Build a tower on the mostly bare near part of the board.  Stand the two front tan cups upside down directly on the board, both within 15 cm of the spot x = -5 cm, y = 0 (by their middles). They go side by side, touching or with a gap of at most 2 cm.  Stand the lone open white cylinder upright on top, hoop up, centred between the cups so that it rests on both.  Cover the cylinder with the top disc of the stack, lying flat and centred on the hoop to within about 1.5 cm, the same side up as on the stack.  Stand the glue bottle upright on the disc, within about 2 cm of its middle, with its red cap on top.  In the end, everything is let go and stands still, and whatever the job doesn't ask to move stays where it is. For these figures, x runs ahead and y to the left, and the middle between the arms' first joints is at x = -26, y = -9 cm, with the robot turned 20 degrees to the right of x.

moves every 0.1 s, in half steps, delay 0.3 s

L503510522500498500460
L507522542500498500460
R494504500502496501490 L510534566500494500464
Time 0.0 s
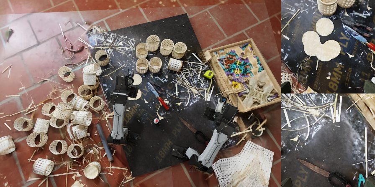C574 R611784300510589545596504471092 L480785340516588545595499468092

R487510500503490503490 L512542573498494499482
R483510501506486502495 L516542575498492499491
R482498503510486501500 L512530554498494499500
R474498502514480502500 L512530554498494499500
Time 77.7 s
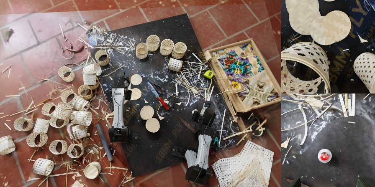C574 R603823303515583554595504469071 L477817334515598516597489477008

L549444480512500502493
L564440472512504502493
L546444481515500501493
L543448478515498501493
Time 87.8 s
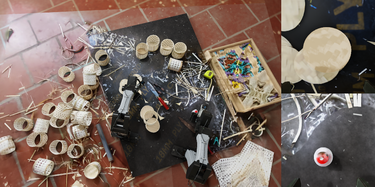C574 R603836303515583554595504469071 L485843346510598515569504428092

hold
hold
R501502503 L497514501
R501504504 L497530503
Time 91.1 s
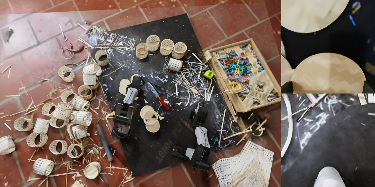C574 R603851310515583553595503468032 L487858349500599516596505473086

R479336539514484496490 L527338502521528494500
R459342543514474496490 L542340488521528492500
R444348543513468498490 L550350476521526492500
R436352542515464499490 L555356467519522494500
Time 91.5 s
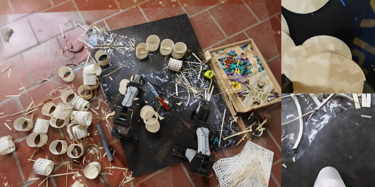C574 R601834309513586549595503470032 L488844345500600509594503467086

R429356542513462500490 L554356463517520493500
R416376538510460501490 L555358461518516491500
R402396535508458501490 L552358458518514489500
R403424527508464502490 L543380457518512489500
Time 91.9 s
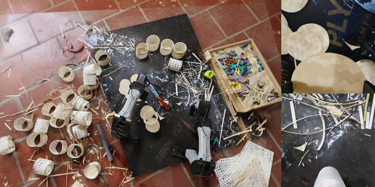C574 R592813314506585553599502486032 L496824337502600509589503454086

R409440521508468502490 L535402457518508489500
R415450514506474502490 L528418452516508490500
R442460511504482501490 L515436467515504492500
R459464510506488502490 L511446459516504490500
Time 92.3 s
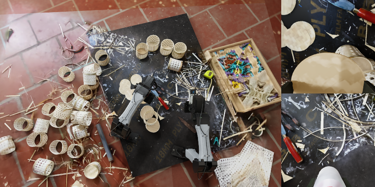C574 R576801319495584555600502507032 L505808330504599511585502447086

R465466510503492503490 L508452442515506492500
R461464508503490503490 L509454427513508492500
R474468508506494502490 L505462420514506490500
R489474507 L501474418514504490500
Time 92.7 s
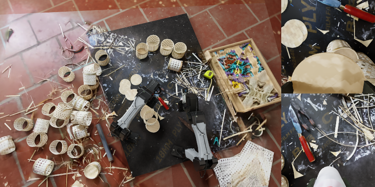C574 R567799320489584553599502517032 L509803322506599511582501443086

R498476506 L498482415512504489500
R500476506 L490486446511500493500
R500476506 L488490452510498495500
R500476506 L490496453509498497500
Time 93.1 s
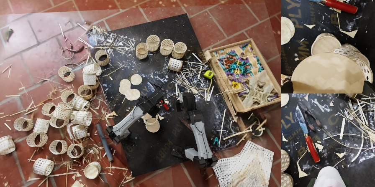C574 R564798320487584553598503519032 L513799307513598514577499437086

R499482504 L491496449508500494500
R500490500 L488494465508498494500
L485502480506496500500
L484512491505496504500
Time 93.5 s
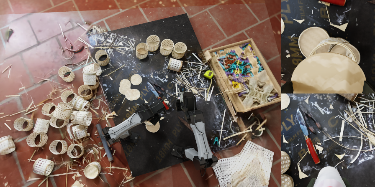C574 R564795321487583555598503519032 L515800298515598514575498434086

L484516497504498508500
L485514499506498506500
L489510503506500506500
L488512505507500504500
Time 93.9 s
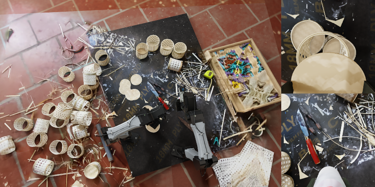C574 R564795321487583555598503519032 L514802294514598513576498435086

L489514507508500502500
L489514507508500501500
L492506510509500497500
L492498510509502497500
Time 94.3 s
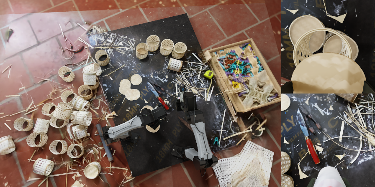C574 R564795321487583555598503519032 L513804293510599511576500435086

L492494510510502495500
L492492510510502495500
L492492510510502495500
L492492510510502495500
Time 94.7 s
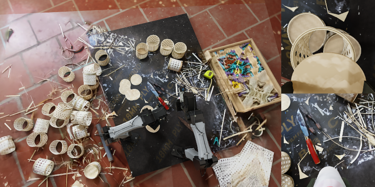C574 R564795321487583555598503519032 L513806293509599511576500436086

L493494508508502496500
L494496506505502497500
L497498503
hold
hold
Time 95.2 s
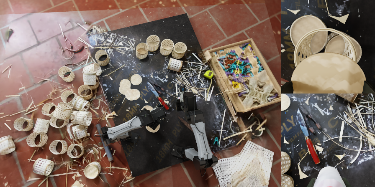C574 R564795321487583555598503519032 L513805294511598514576501435086

hold
hold
L509506511
L516514522
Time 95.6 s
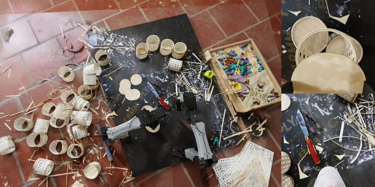C574 R564795321487583555598503519032 L513805294511598515575501434086

L517520525
L514528521496500505500
L508526513496500505500
L504524506496500505500
L503518503
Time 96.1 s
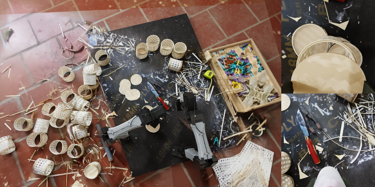C574 R564795321487583555598503519032 L515807298513598517576501435086

L502514501
L502510501497500503514
L502508501497498503507
L502506501497498503505
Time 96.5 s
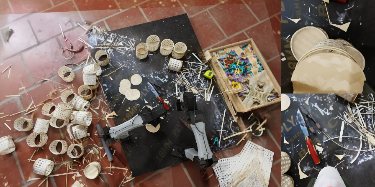C574 R564795321487583555598503519032 L516809299512598516575501434086

L502506501
L502506501
hold
L499476502
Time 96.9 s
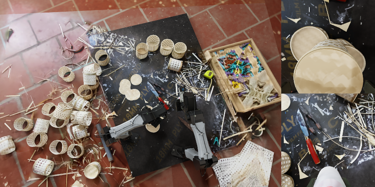C574 R564795321487583555598503519032 L516810299511598516575502434092

L497450501
R484498491500494500490 L484442524501490496500
R468496483500488500490 L470446547505484491500
R466496481499488502490 L464464545502484492500
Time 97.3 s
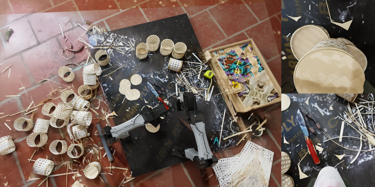C574 R564795321487583555598503519032 L514809299507599514576504435092

R454492472502482501490 L462472545502486492500
R442488464502478501490 L457476549504486493500
R430488458501474503490 L450478555504484493500
R451492469499480502490 L464478539505490491500
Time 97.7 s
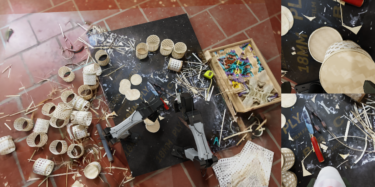C574 R558795318484583553597503526032 L508804307507598517584503446092

R451492469501480503490 L467478542505490491500
R442488466501478503490 L465478550508488490500
R428486457502472501490 L457478562508484490500
R447488468501480503490 L472480546507490492500
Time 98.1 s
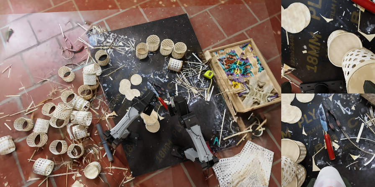C574 R548794313477583550592503538032 L499804314504599517590504456092

R449490471501482503490 L474482548506490494500
R443490467501480503490 L469482555507488492500
R431488461500474500490 L457482566507482492500
R450494473500482500490 L471482550506490494500
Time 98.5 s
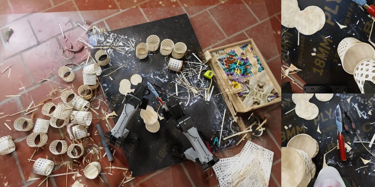C574 R538792307470583547586503551032 L491804322503598519594503467092

R451502478498482499490 L481482540506494494500
R450512479497482497490 L488480536508496494500
R446512478499482497490 L488480536508494494500
R456510481498484499490 L492482531506496494500
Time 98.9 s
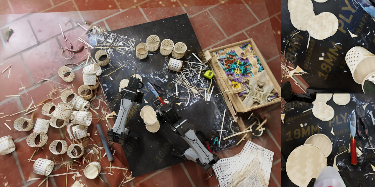C574 R528790301463582543578503562032 L484804330502598519597503478092

R469518492498490499490 L500482521506498494500
R479526500 L506482515506500494500
R483532501 L509480511508502494500
R490542499497496497490 L509480511508502494500
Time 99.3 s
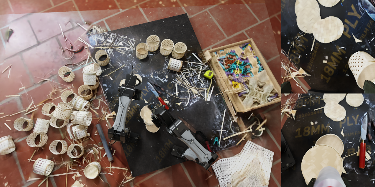C574 R522790296459582539572503569032 L480804334501598520598502482092

R495544496496496494490 L509482511508502494500
R497540497495498496490 L510482509506502494500
R499538497 L506486506506502496500
R499540497 L505490504
